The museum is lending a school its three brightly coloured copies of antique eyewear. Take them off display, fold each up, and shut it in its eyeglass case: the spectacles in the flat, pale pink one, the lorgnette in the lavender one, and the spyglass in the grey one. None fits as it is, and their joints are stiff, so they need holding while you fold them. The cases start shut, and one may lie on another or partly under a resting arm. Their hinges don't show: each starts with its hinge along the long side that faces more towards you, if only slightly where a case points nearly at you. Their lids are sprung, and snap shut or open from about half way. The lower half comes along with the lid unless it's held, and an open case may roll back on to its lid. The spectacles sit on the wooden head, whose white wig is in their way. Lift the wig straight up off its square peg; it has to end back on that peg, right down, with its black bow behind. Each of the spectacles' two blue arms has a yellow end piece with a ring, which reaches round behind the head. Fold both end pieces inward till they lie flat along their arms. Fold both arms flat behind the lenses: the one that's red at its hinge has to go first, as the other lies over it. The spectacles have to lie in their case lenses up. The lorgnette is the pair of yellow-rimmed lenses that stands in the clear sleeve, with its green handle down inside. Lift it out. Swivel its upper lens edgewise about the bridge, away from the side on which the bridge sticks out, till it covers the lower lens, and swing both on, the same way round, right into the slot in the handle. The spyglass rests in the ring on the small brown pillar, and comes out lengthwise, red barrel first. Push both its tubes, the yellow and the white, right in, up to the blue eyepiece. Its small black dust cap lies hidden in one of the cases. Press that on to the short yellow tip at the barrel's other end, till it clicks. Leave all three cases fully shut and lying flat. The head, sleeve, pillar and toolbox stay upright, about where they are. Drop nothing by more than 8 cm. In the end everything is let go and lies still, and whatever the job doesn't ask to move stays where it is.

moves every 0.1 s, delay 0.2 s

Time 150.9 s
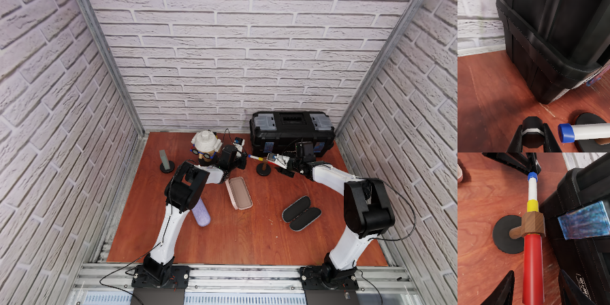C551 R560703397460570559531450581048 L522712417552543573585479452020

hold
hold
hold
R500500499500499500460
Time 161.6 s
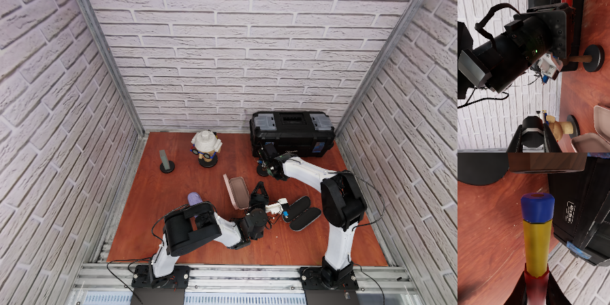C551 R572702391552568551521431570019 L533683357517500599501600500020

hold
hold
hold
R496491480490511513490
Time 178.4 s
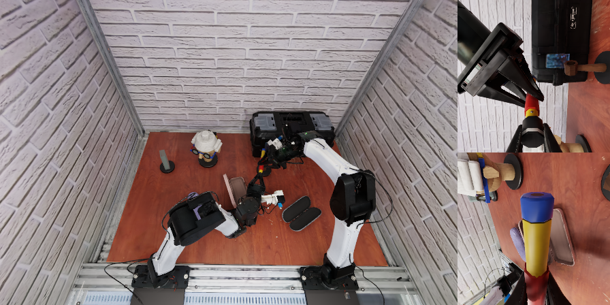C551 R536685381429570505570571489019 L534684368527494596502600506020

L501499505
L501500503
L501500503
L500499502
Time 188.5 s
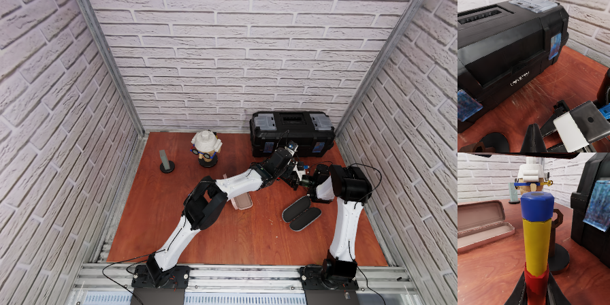C551 R563714389406507534534499594019 L568690391556547568577501436000

L499533501
L498533500
L497535498497500501500
L497532497497500502500
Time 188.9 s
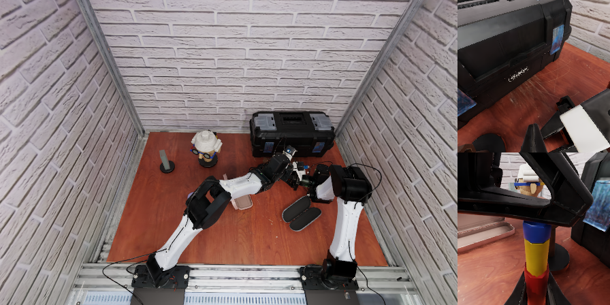C551 R563714389406507534534499594019 L568696392557544569577500436000

L497529497497500502500
L497525497496500502500
L497524497496500503500
L497524497496500503500
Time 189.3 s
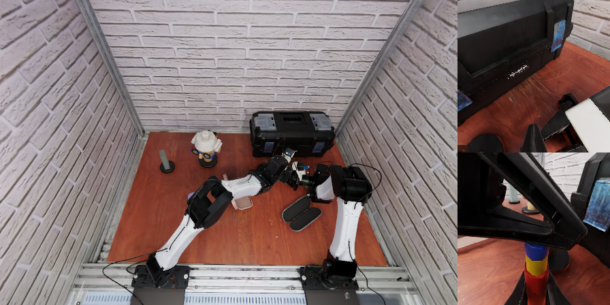C551 R563714389406507534534499594019 L568698392557544569577500436000

L497524497496500503500
L493513492496500503500
L489501488496500503500
L484497482498500501500
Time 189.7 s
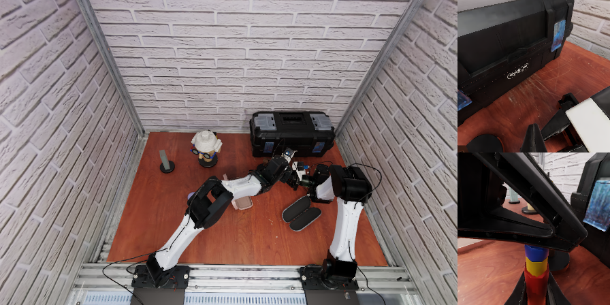C551 R563714389406507534534499594019 L568699392557544569577500436000

L482487478501500498500
L478492473506500494500
L479499472510500490500
R500491500 L481501473514500486500
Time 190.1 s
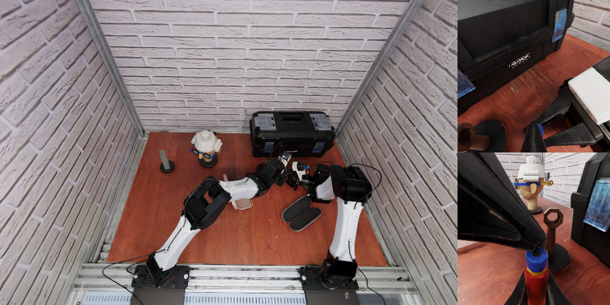C551 R563714389406507534534499594019 L563702388557546568577501436000

R500481500 L486490476519500482500
R500473500 L495472484520500480500
R500466499 L500463491520499480500
R500465499504500499490 L504462498515499484500
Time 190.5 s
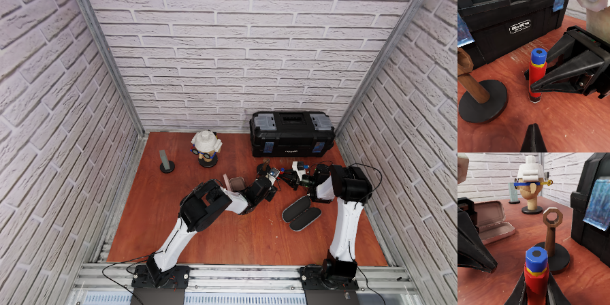C551 R563713389406507534534501594019 L554716377558542569576501435000

R499469499504500499490 L503471499511499489500
R499478498504500499490 L502482499506499493500
R499484497504500500490 L501489498504499496500
R499486497504500500490 L500494497503499498500
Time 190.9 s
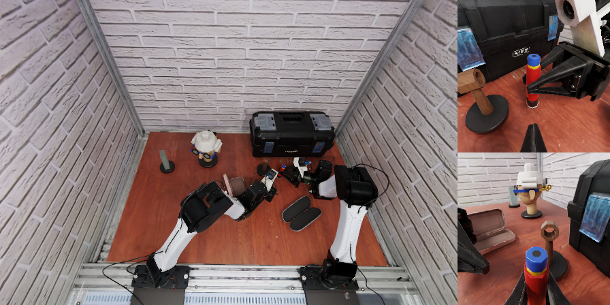C551 R563707389406508534534503594019 L554708377563525574576499435000

R499485498505500500490 L500496497
R499484499506500499490 L500497497
R499484499506499499490 L500497498
R499484499505499500490
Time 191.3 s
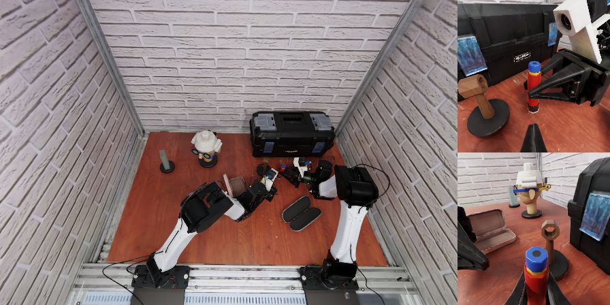C551 R563707389406508535535504594019 L554706377563522575577499436000

R499487500505499500490
R499493499
R499499498
R499500498
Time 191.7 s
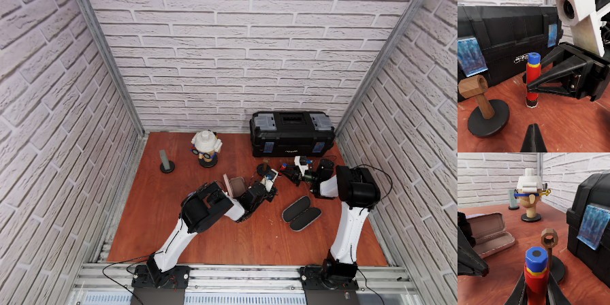C551 R563704389407507535535499594019 L554706376562522575577499436000

hold
hold
hold
R506492481486506501490
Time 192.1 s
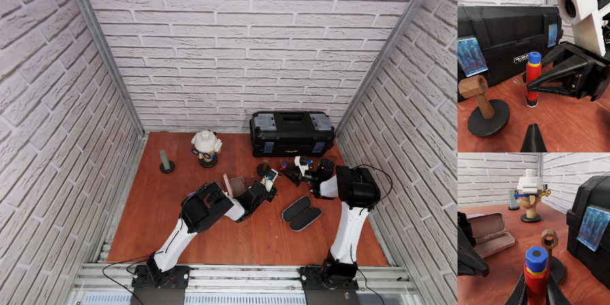C551 R563704389407507535535499594019 L554706376562522575577500436000

R512484463474513501490
R518478451465520501490
R521479455462525500490
R521497460457528500490 L511510482495519509500
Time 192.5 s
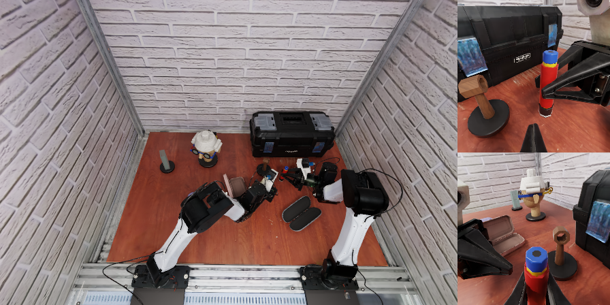C551 R564699380408510539540511591019 L554706376562522575577500436000

R520514463452530501490 L522521463491539518500
R519526467450531502490 L525521454489549522500
R519531469450531502490 L522512455489550521500
R519533471451532502490 L520499459490549518500
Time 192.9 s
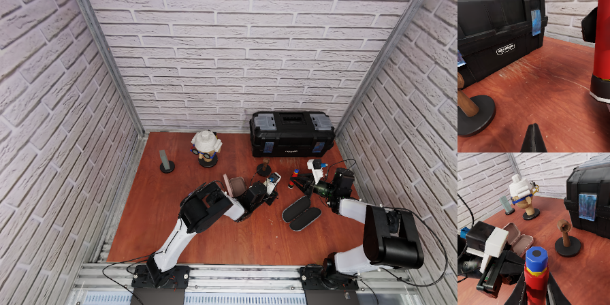C551 R569688367420524555560535572019 L557712371572532561564503423000

R518534471452531501490 L518494459490548517500
R516535472454531501490 L516491462491545515500
R514535473455530501490 L514492465491542514500
R514531476457530500490 L513495477493531510500
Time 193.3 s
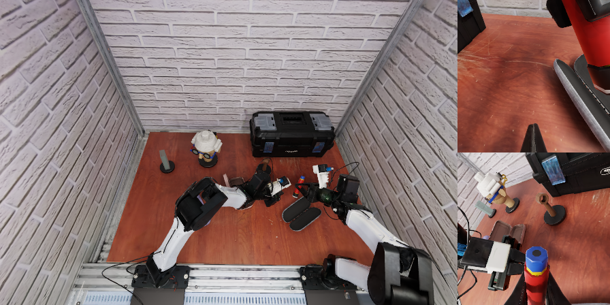C551 R574692359436546562574558534019 L564713362583551522524504403000

R515525479459530499490 L511503488495521508500
R515521481461530499490 L501516490494512507500
R514520480461530499490 L496518491493507506500
R513522479461529499490 L495514493494504504500
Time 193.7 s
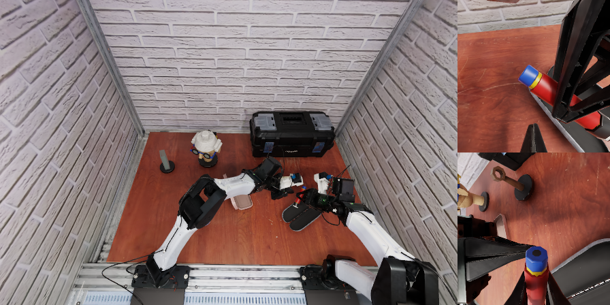C551 R576700352451568554576564488019 L572704359583555500495506400000

R512523479460528499490 L497509496495503502500
R511522480463525499490 L499506498496502501500
R510519482466523499490 L499506498496502501500
R507514487474516498490 L499504500497501501500
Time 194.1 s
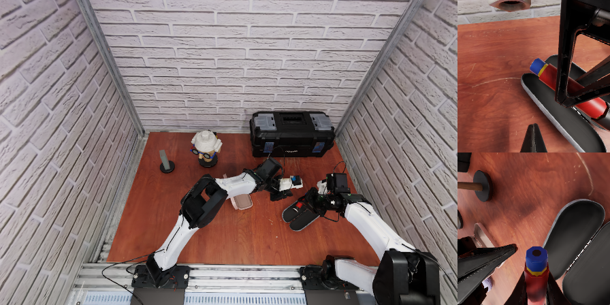C551 R579705347463586536564551443019 L571707357581558495492503400000

R505509492482510498490 L500502500
R503505495489505497490
R503503496493503497490
R502502497494501497490
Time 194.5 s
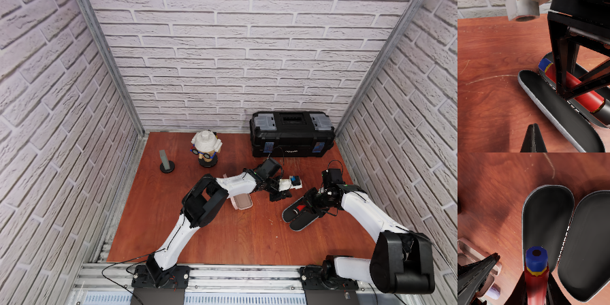C551 R580708345466591524555540427019 L570709357580559493491500400000

R503501498495500497490
R502501498496499497490
R502502498496499497490
R502502498497499498490
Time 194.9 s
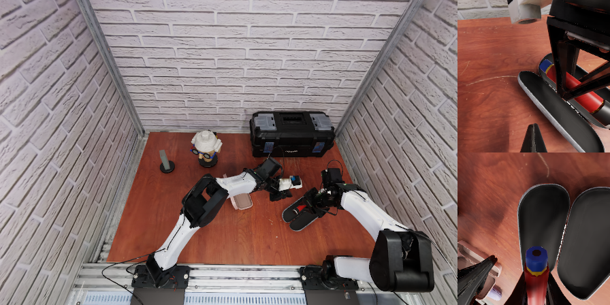C551 R580708345467592523554538425019 L571708357581559493491500400000

R502501498
R501501498
hold
hold
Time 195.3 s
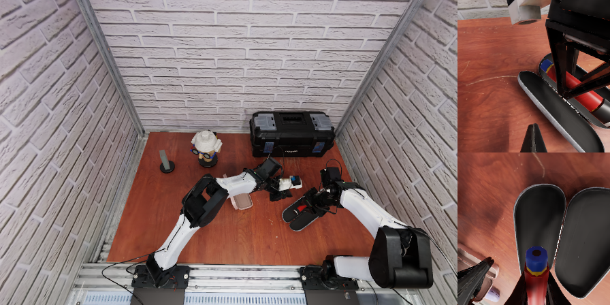C551 R580709344468593520555535424019 L571709357581559492491500400000

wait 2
R499509503
R498518506
R497524507
R496527505500500500490
R496524504
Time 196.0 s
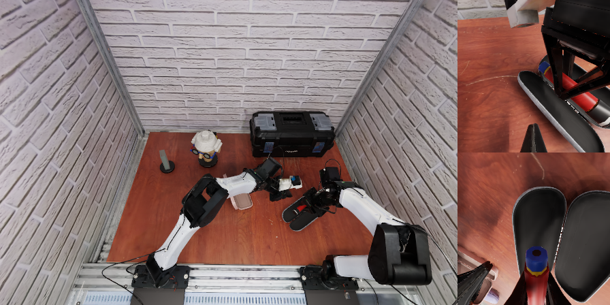C551 R580711345469593519555534424019 L571709357581559492491500400000

R497521504
R498518503
R498517502
R498514501
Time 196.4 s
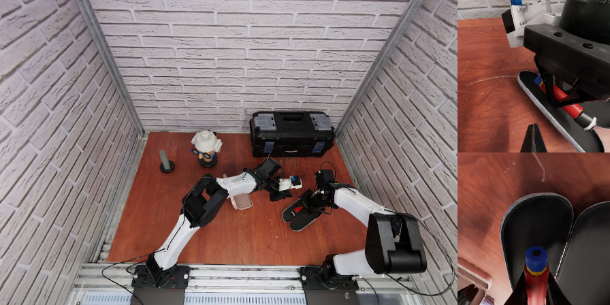C551 R579717346469593518557534425019 L571709357581559492491500400000

R498511500
R499508499
R499507498
R499507496
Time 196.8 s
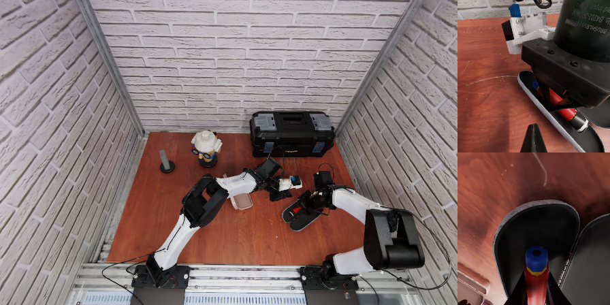C551 R579720347469593519557535425019 L571709357581559492491500400000

R500507495
R500507495
R500505496
R500503499
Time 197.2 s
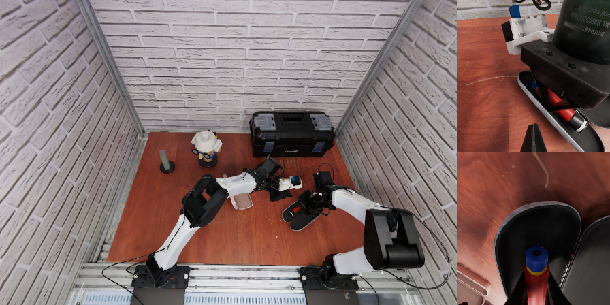C551 R579721347469593520556535425019 L571709357581559492491500400000

R499501500
hold
hold
hold
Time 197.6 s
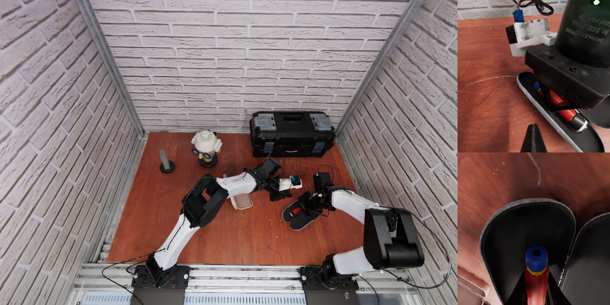C551 R579722347469593519555535424019 L571709357581559493491500400000

hold
R500500499500499500514
R500500499500499500512
R500500499500499500509
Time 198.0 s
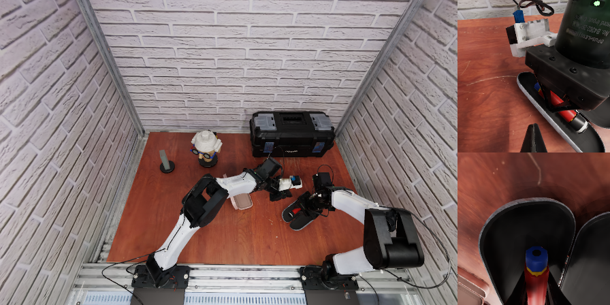C551 R579722347469593520555535424019 L571709357581559493491500400000

hold
R502488499
R503477498
R506462494500499501500
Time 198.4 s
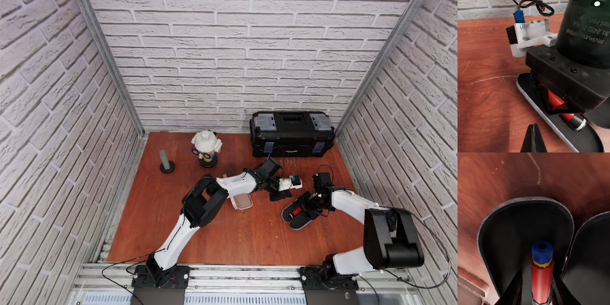C551 R579722346469593519555534424030 L571709357581559493491500400000

R509450493501499502500
R511449473498492510500
R511454449493484518500
R517477439492484522500
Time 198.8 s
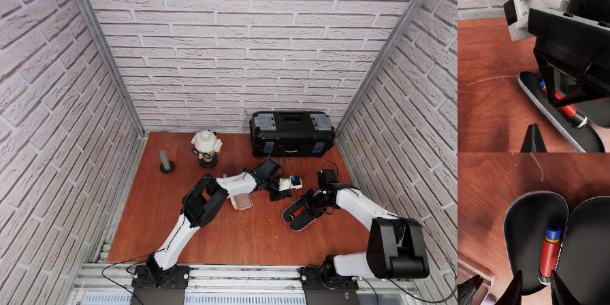C551 R581712345468593520555536425030 L571709357581559493491500400000

R519493441493485523500
R514506455495491519471
R508514466494496515471
R498508479497496511490
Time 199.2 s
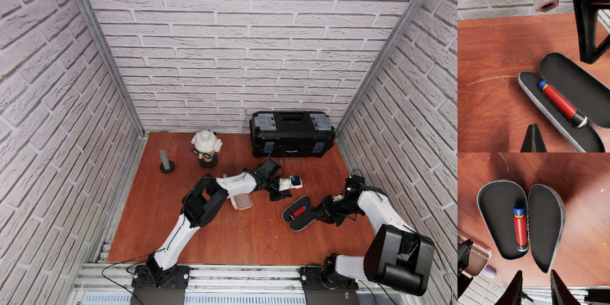C551 R592707332453587513553539425021 L571709357581559493491500400000

R496500490499497507500
R494494495501498505500
R494494496500499505500
R494494496500499505500
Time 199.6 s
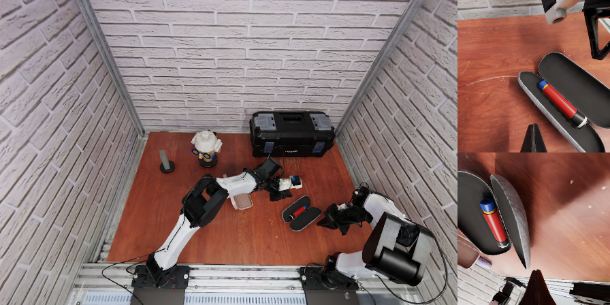C551 R594711326447584508552540425000 L571709357581559493491500400000

R494494496499500505500
R495495497499500504500
R497496498
R499497500
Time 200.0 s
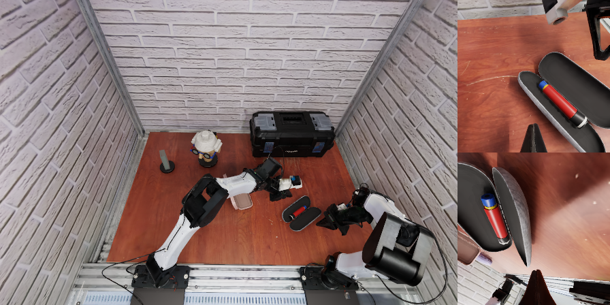C551 R593710326444583507552542426000 L571709357581559493491500400000

hold
R501499501
R502499502
R502500502
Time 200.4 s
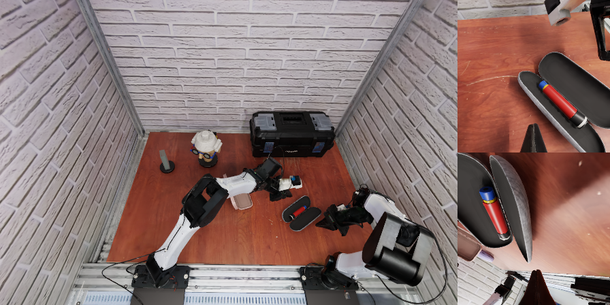C551 R592710325442581506551542425000 L571709357581559493491500400000

R502500502
R501500502
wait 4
R500511503 L500512501
R499520505 L499524502
R499528505 L499532502
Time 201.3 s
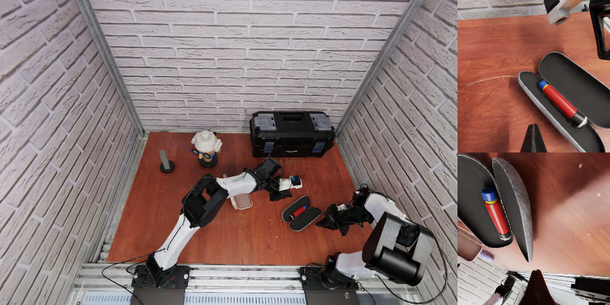C551 R592710325443582507551542425000 L571709357581559493491500400000

R497531504 L497537500
R497526503 L496532499
R498522504 L496525499
R498515503 L497517500
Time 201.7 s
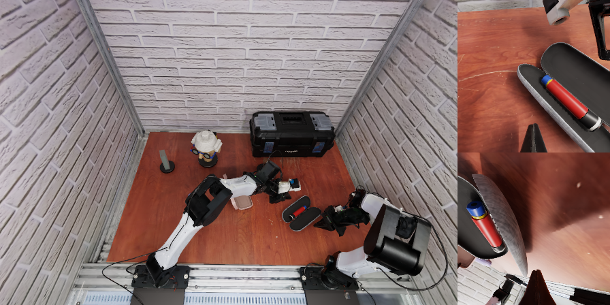C551 R592717326442582506551542425000 L571717357581559493491500400000

R497512501 L497513500
R496508499 L496513500
R496505498 L495514499
R495504497 L494514498
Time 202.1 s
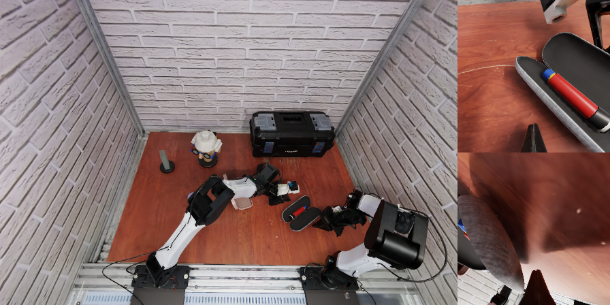C551 R593720328444582507552542426000 L572720358581558493491501400000

R495504496 L494513498
R491500502 L494512498
R488495508 L494510498
R487489515 L494510498
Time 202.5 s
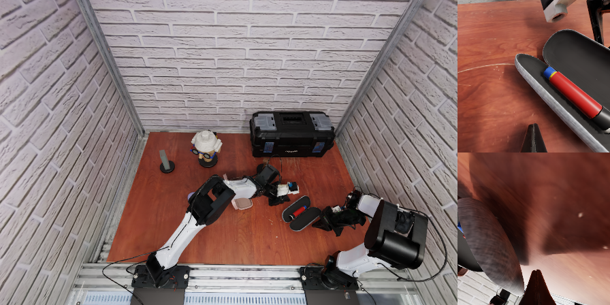C551 R592721328444582508552542426000 L572722358581558493491501400000

R489484520 L494510498
R491481523502503500500 L494510498
R490481523502503500500 L495508498
R488482522 L496505499
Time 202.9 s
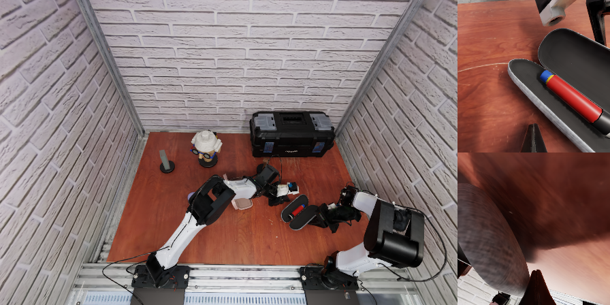C551 R588719331443582505553541426000 L572723357581558493491501400000

R488483523 L498501500
R487486524
R487488527 L502498498
R487491528 L503497496
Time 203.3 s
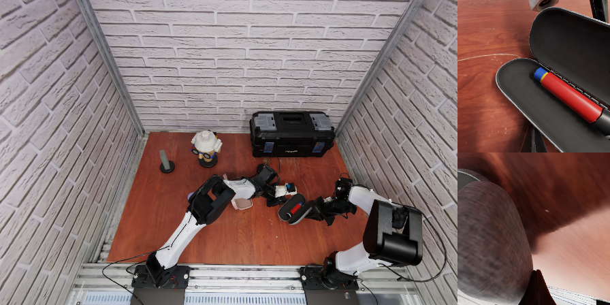C551 R584715337444582505553541425000 L569725359580559494493500400000

R488494529503502501500 L505497493
R491495527504502501500 L505497492
R493495524505502500500 L505497493
R497495520505501500500 L504497494
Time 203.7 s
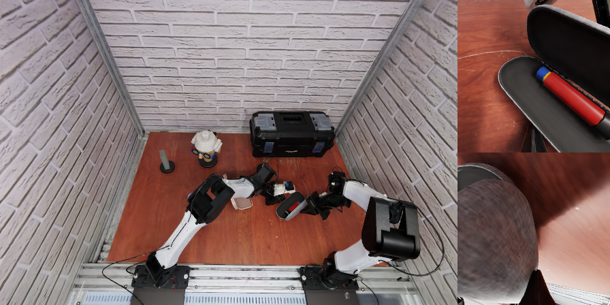C551 R579714342443582503552539424000 L569725360580559495494500400000

R499496516505501500500 L502497496
R498500515503501500500 L500498501
R496504516 L497498505
R495508515 L497498506
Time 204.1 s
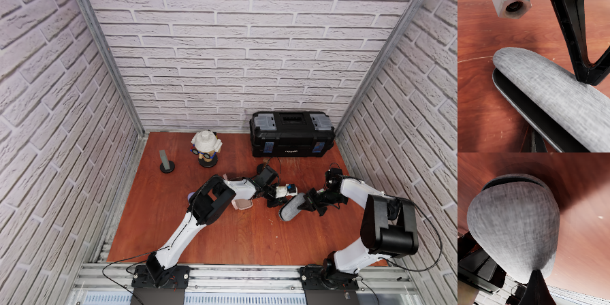C551 R578714345443582506551541425000 L570725357580559492491500400000

R496513513 L499497505
R499518509503500498500 L500497503
R502524506503500497500 L501498502
R504528504503499495500 L501497501
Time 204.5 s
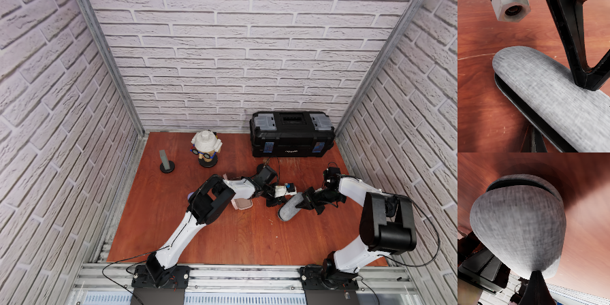C551 R576714347440580506549542424000 L569725358580559493491499400000

R505532501502499494500 L502497499
R507533498501499493500 L503498498
R507534497500499492500 L503497498
R508529495499499491500 L502498498
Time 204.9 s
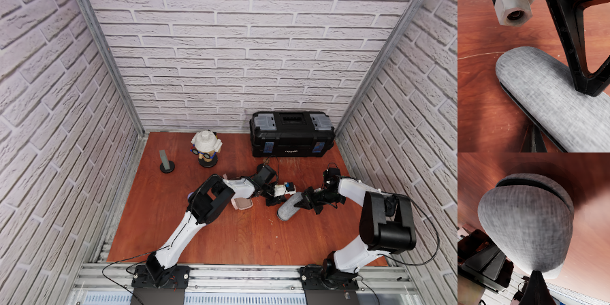C551 R575715348437577509546546425000 L569725359580559494492500400000

R508529495498498491500 L502498498
R508528495498498491500 L502498498
R508528495498498491500 L502498498
R508510499498498490500 L502498498
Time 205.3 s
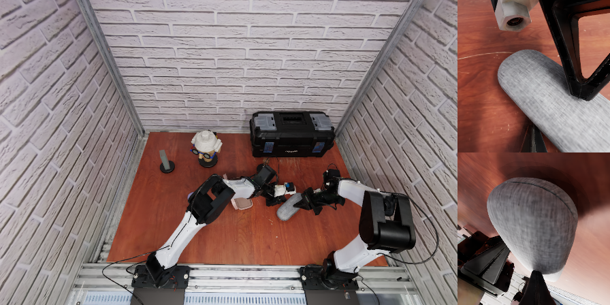C551 R575716348436576510546548425000 L569725359580559494492500400000

R508492503498498490500 L502498499
R512476503498498490500 L502498499
R515460505499499492500 L502498499
R515459501500500495500 L499498502
R514464495500500496500 L496499507
R511479491499499497500 L495499509
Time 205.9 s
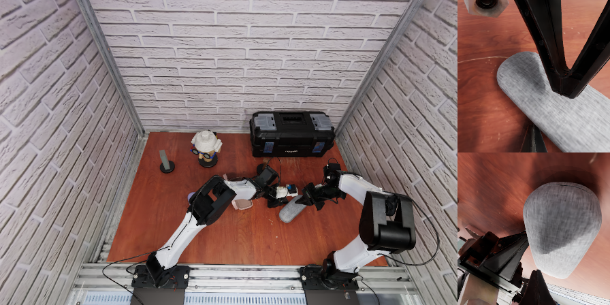C551 R577709351441580508550545425000 L571725356580559492490500401000

R508489492498499497500 L496499507
R506494496500499497500 L497499506
R506494500501499496500 L497499505
R507494502503499496500 L498500504
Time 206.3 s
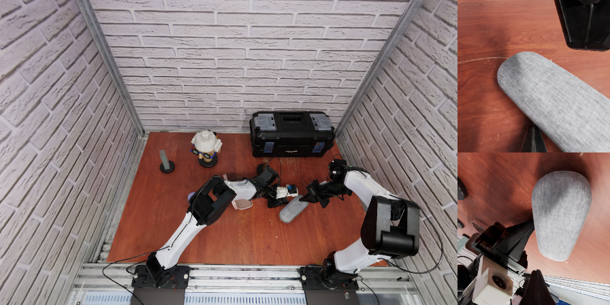C551 R578704349441580507549543424000 L571725356580559492490500401000

R507494502503499496500 L499500502
R505495502503499497500
R504496501
R502498501
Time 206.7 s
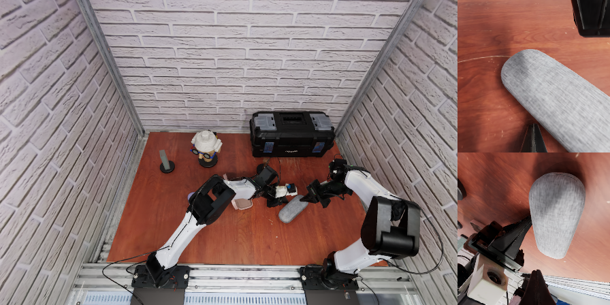C551 R579703349442581506551542425000 L570725357581559492490500400000

hold
hold
hold
hold
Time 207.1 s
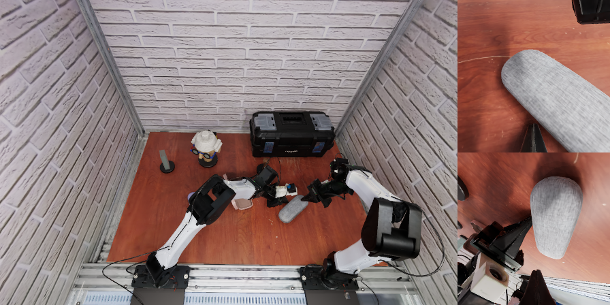C551 R580702349443582507552542426000 L570725357581559492490500400000

L496495505
L493491510
L491477512
L492463511
R496499505509489490540 L487447511501497498500
R492499509519478480540 L482436510502493496500
R485496511525470475540 L464441513503486494540
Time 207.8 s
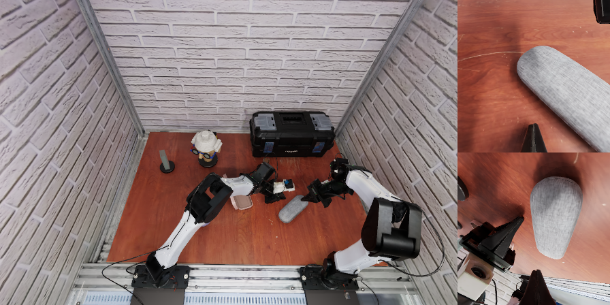C551 R580702349444583507552542426008 L567721361580560494493500400000

R482494513527468474519 L446457516502480494540
R483496512526470473511 L431476519501474495540
R483498512526470473500 L426484523501471496523
R482498512526470472500 L426484523501470495515
